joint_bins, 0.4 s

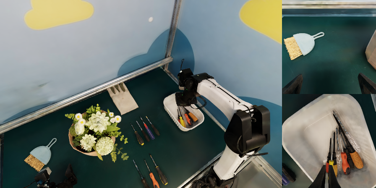R joints -13 109 90 -64 2 16, 373 -399 109, 10 -6 -99, -49 -87 0, 8. L joints 0 88 22 42 3 -1, 381 295 74, 90 -6 -43, -5 -100 3, 92. Camera 155 2 762, 50 -29 -82, -50 -87 1

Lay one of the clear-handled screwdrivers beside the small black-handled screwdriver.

116 127 127 127 124 99 31 128 128 128 128 128 128 255
